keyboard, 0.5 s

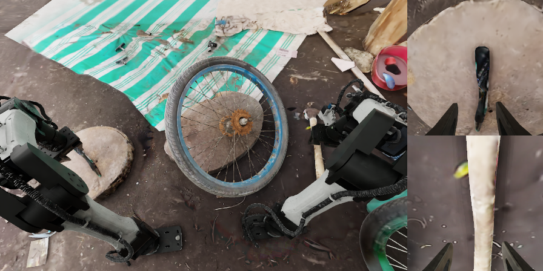R 403 669 293, -4 100 7, 99 5 -12, 57. L -465 599 239, -7 100 3, 64 2 77, 45. Camera 711, -3 90 44, 100 4 0

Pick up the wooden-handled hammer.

R> d1 f19 w1 x1 L> d1 f17 s2 k1 x1
